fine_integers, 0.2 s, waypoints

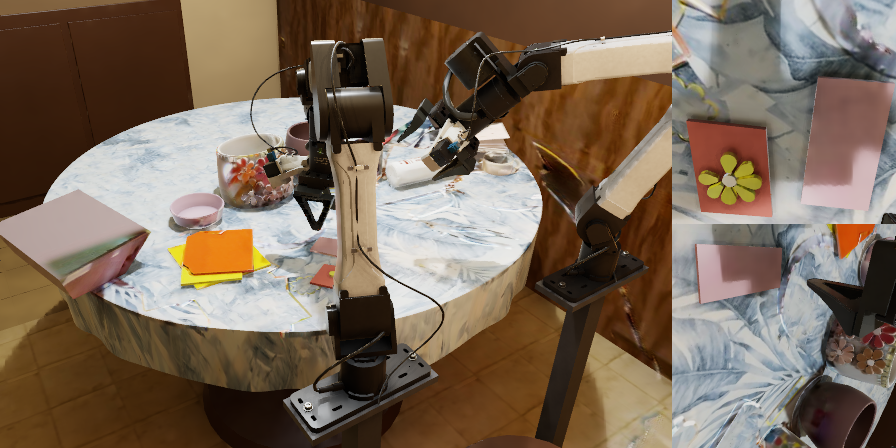R 249 -40 201, 53 45 -72, 54 46 70, 92. L 313 118 103, -5 6 -100, 63 -77 -8, 92. Camera -490 607 638, 73 -46 -51, -54 -84 0
24929,-4049,20106,11120,24011,9755,9190,31302,11837,10296,-28897,-10375,500,9177

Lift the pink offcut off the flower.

24918,-4020,20133,11102,24005,9770,9210,31928,11638,12307,-29423,-10702,138,9220
